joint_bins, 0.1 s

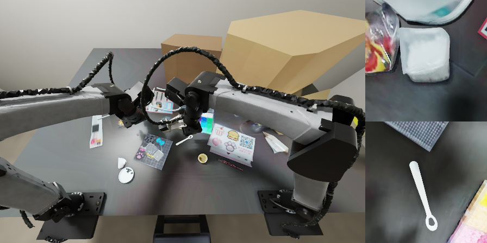R joints 54 129 118 -73 -6 -50, 259 -18 99, -2 14 -99, 97 24 2, 37. L joints -38 109 78 -50 -21 -67, 336 212 66, 33 19 -92, 50 -87 0, 61. Camera 51 3 541, 50 -1 -87, -1 -100 1

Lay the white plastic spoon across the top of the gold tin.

128 129 129 127 128 128 100 128 128 128 128 128 128 168
